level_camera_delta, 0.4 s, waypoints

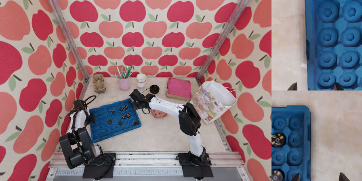R 21 780 489, -16 86 48, 95 -1 32, 47. L -332 812 358, -7 97 23, 95 0 32, 46. Camera 875, 0 78 63, 100 0 0

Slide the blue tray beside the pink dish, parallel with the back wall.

R486525489489498495499 L496511493500499500501
